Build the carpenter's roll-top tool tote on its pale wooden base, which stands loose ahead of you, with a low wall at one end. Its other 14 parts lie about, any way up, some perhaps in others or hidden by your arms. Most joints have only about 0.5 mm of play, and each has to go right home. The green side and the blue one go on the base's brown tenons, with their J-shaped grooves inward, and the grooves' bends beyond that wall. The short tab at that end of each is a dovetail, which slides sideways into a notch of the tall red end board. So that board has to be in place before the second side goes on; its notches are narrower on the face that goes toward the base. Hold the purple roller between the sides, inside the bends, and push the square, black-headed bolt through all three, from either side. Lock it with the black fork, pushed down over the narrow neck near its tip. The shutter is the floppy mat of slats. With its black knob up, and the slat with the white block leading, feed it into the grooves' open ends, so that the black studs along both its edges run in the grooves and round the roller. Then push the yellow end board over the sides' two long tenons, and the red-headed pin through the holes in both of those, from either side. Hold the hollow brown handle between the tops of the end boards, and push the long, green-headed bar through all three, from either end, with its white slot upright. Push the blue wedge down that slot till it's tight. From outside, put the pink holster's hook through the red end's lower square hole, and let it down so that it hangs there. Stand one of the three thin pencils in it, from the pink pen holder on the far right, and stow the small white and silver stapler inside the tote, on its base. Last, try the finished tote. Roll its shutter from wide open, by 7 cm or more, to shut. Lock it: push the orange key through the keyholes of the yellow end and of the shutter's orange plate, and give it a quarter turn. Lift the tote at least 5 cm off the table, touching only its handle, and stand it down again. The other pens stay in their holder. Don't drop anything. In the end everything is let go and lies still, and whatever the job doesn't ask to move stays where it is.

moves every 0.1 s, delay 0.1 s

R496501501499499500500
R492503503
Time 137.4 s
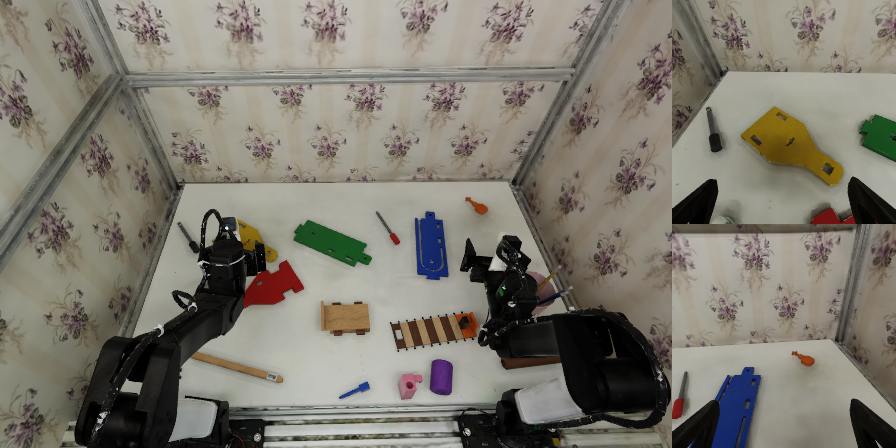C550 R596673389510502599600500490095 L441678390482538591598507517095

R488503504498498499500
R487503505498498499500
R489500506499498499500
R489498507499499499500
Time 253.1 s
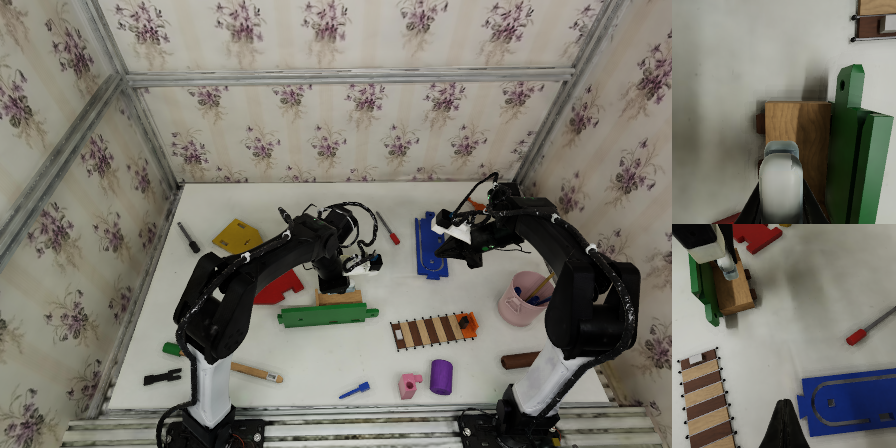C550 R564678383430570514520501598000 L506695369526596506512503401022

L502512495497503500490
L502512495497503500490
L502511495498502500490
L502508496
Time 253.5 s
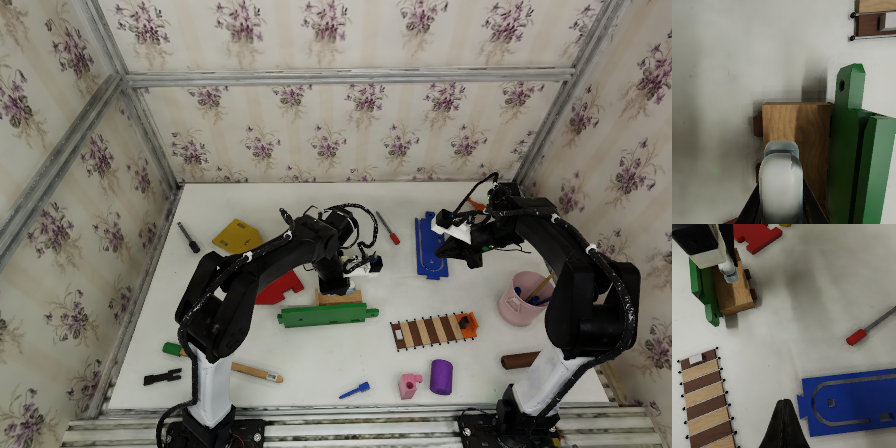C550 R564678383430570514520501598000 L507698368526597504511501401022

L501503498
hold
hold
hold
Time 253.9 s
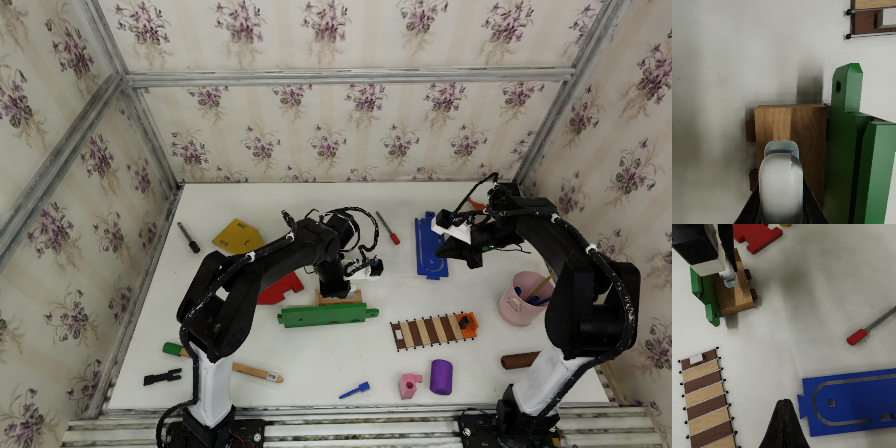C550 R564678382430570514520501598000 L507698368526596503510501400022

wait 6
L499504501
L498507502
L498510503499499500490
L500507503
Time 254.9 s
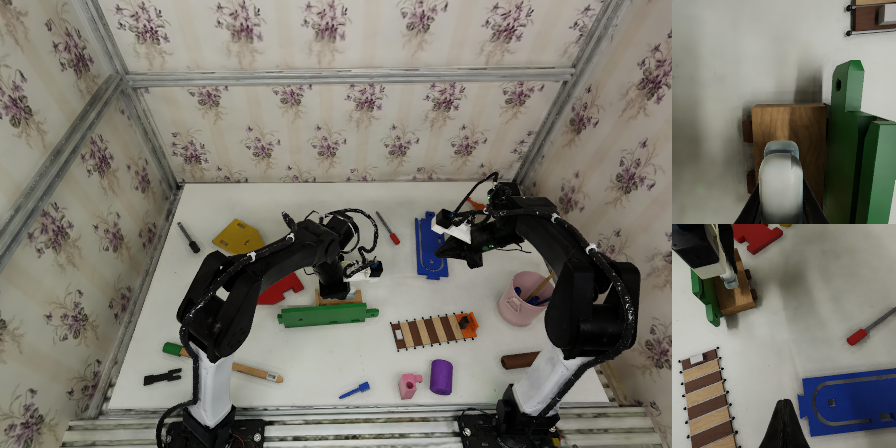C550 R564677382430570513520502598000 L507700367526596503510500400022

L501508503
L500509502
L500509502
L500510502
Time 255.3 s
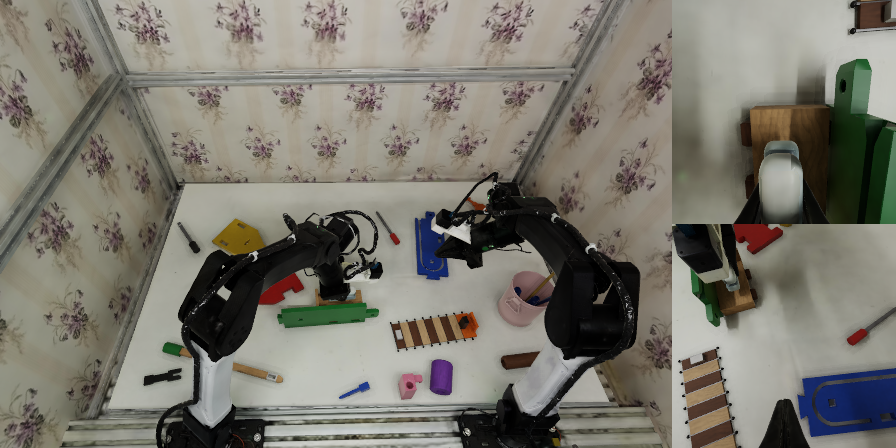C550 R564678382430570513520502598000 L507702367526596503510500400022

L500510502
L500508502
L500506502
L500504502
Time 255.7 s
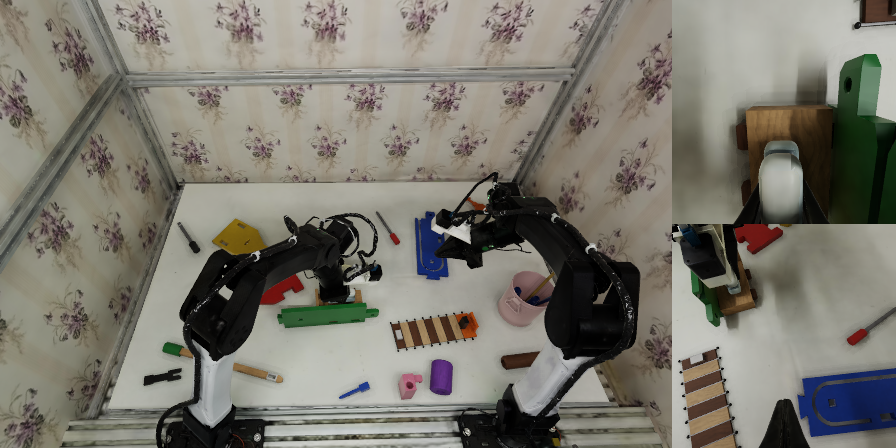C550 R564678382430570513520502598000 L507703367526596503510500400022

L500503502
L500503502
L500503501
L499503501
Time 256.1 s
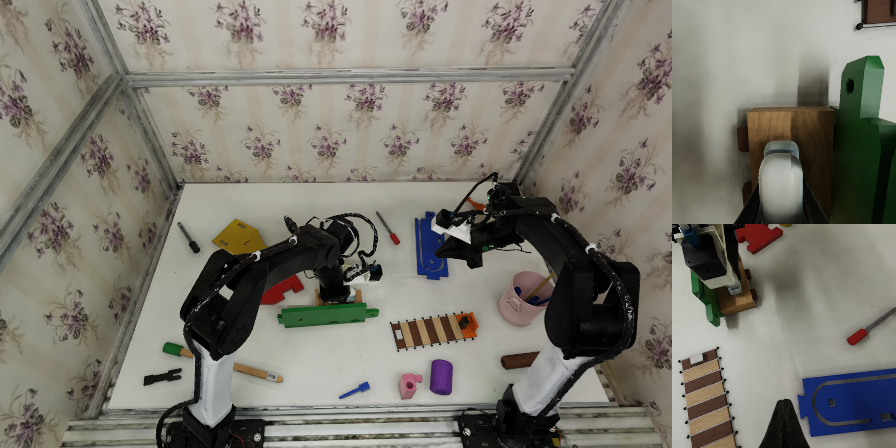C550 R564678382430570513520502598000 L507704367526596503510500400022

hold
hold
hold
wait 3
L500500500500500500522
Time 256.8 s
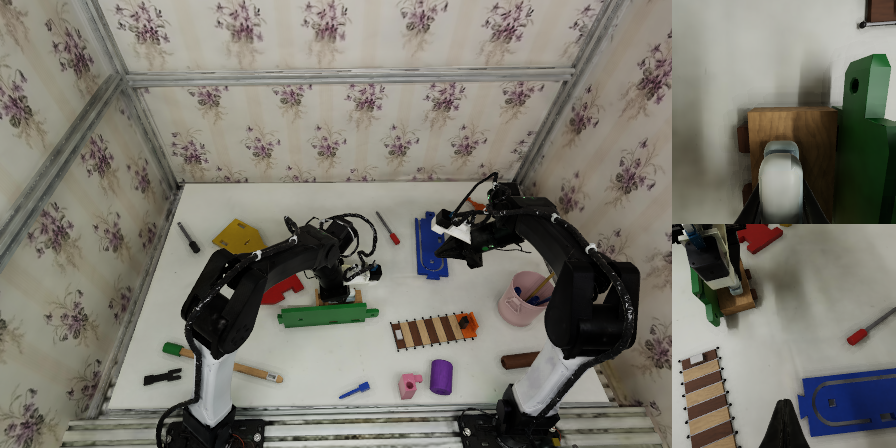C550 R564678382430570513520502598000 L507704368526596503510500400022

L500500500500500500522
L500500500500500500515
hold
hold
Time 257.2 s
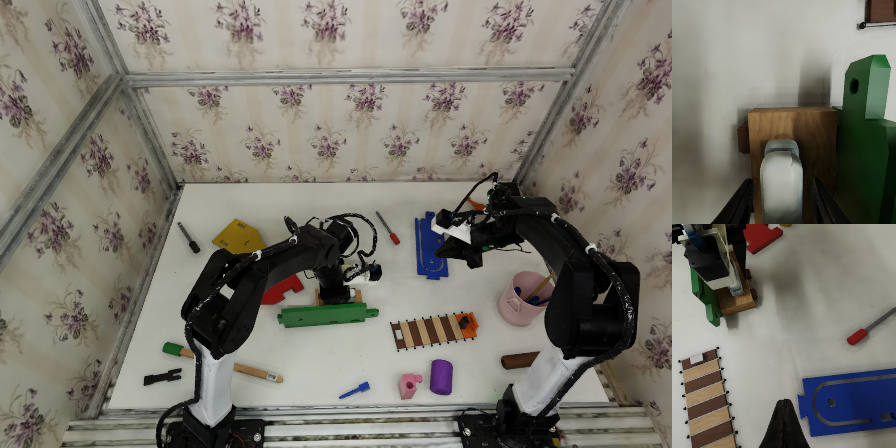C550 R564678382430570513520502598000 L507704368527596503510500400043

hold
L500494500
L500488500
L500483500
L500478501
L500475501
L500473500
